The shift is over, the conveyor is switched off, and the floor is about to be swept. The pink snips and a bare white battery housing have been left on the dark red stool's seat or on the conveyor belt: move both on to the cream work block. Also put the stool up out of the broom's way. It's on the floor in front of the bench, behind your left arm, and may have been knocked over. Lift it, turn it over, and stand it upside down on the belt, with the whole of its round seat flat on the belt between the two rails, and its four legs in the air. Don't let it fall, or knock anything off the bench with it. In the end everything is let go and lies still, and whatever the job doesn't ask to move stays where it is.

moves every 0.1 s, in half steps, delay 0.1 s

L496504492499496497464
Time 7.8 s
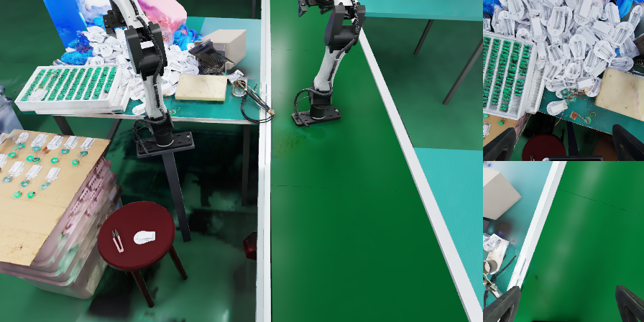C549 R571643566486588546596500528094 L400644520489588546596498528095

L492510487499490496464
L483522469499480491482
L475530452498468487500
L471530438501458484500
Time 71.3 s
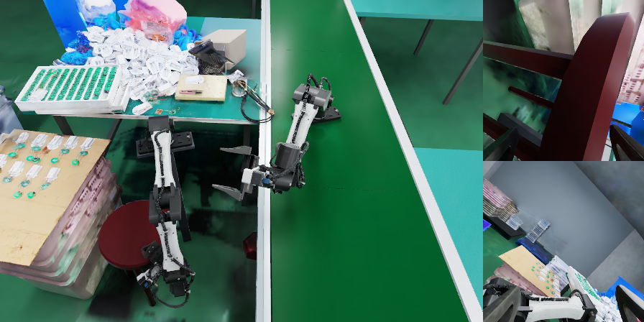C549 R483659378404471501522431569094 L412797381426552543454414524089

L489488494498498506500
L488488492496498507500
L489486490496498507500
L489488490494498506500
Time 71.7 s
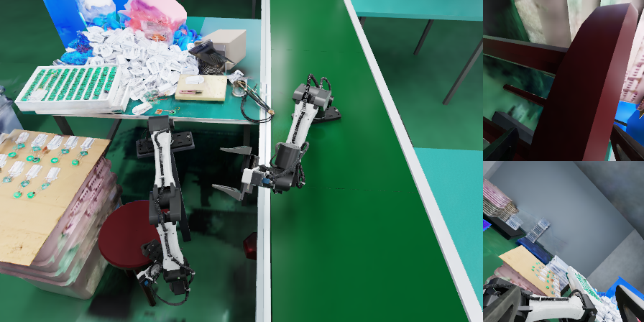C549 R483659378404471501522431569094 L411797382426551544454414522089

L490488484492498506500
L493488481492498506500
L495490477490498505460
L495490475490498505460
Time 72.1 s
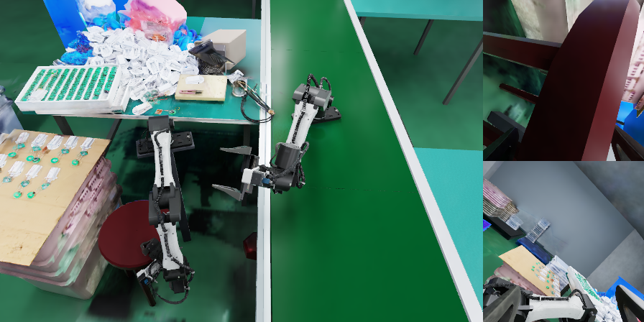C549 R483659378404471501522431569094 L411797384425549544455413520080

L497494476489500503460
L516514484489506490460
L525520487488508486460
L529522488488510484460
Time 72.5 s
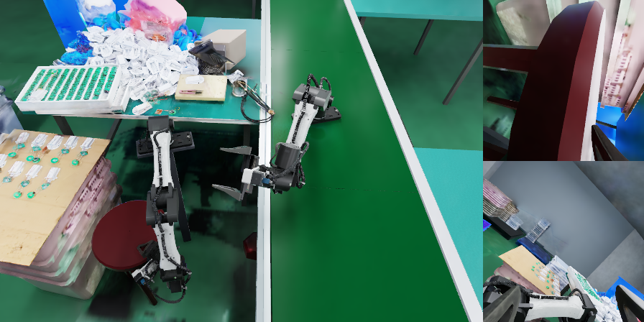C549 R483659378404471501522431569094 L406793382419541541462409518054

L529522488488510484460
L528522490488510484460
L528520490490510484490
L526520490490510484490
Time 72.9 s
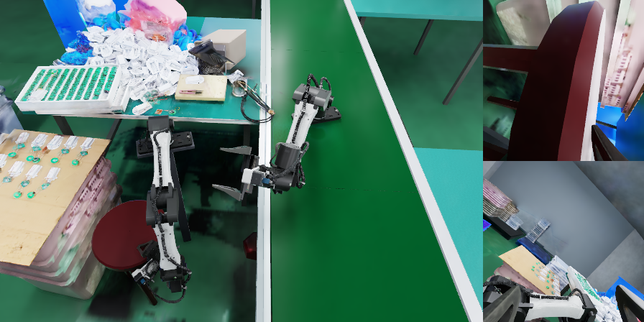C549 R483659378404471501522431569094 L406793382419541541462409518054

L526520490490510484490
L526520490490510484490
L526520490490510484490
L526520490490510484490
L526520491490510484490
L525522495490512486490
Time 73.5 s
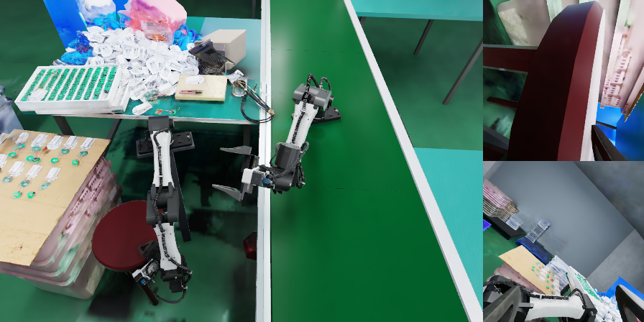C549 R483659378404471501522431569094 L406792381419542540462409518053

L518526502492512487490
L513532511493512489490
L513532513495512490490
L513532513495512490490
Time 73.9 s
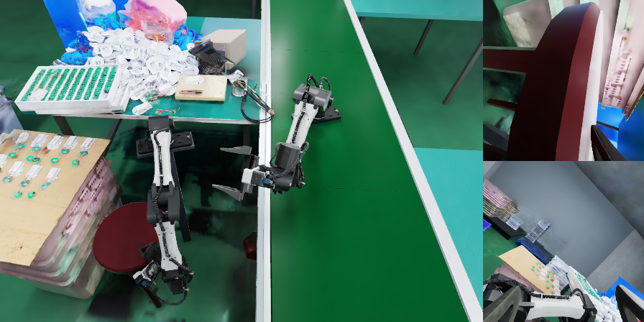C549 R483659378404471501522431569094 L408791379419544539460410519053

L511526512493512489490
L511518510493512489490
L510500507493510489490
L510482503490508491490
L507456498490506493490
L502438494491504495490
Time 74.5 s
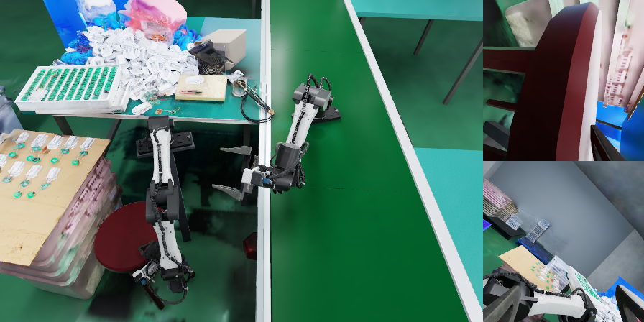C549 R483659378404471501522431569094 L409788379421547539458412523051

L496424494492502498460
L489416496494502500460
L482414496491506501460
L474408490484510503471
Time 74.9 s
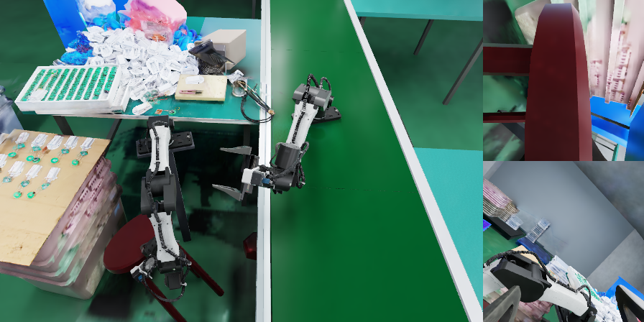C549 R483659378404471501522431569094 L416784373437569535445428543030

L434348521510504522471
L413350560534496538471
L405382585549494545490
L406416596554490549490
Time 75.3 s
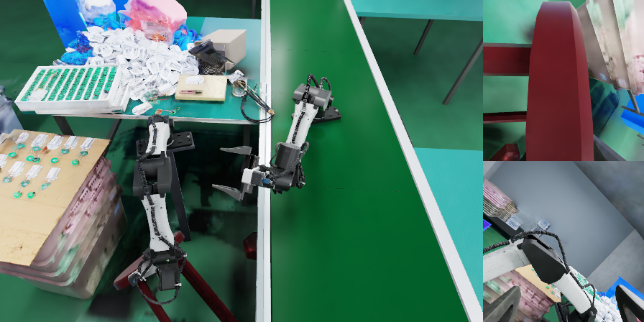C549 R483659378404471501522431569094 L420774363447581524441445559030

L409428605557488550490
L412428604557488550490
L413428600556488549490
L416426593554486549490
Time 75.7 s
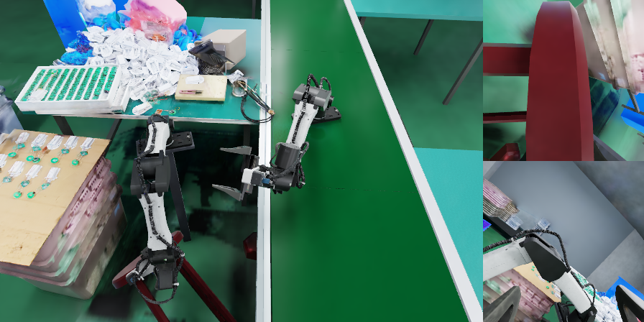C549 R483659378404471501522431569094 L419773364447581526442444559030

L419398581543494541490
L427368565530500531490
L438370549527498528490
L449346521513502519490
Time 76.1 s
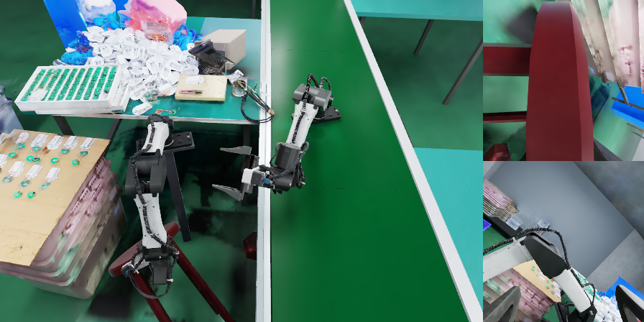C549 R483659378404471501522431569094 L414771373447577534446438557030

L460340500499506510490
L465334505491512503490
L469336513488514498490
L466346521488516498490
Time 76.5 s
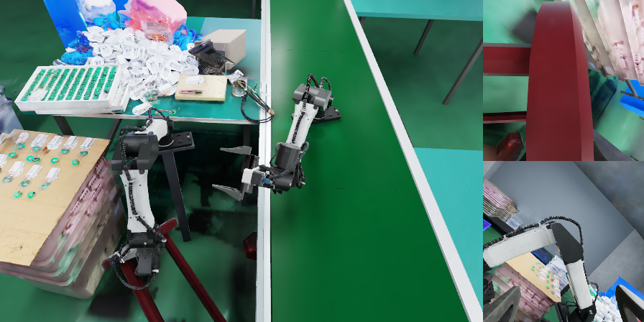C549 R483659378404471501522431569094 L412752370457585529448450570030

L468358528486516498490
L474366529486516498490
L482372530483516495490
L486374525479518493490
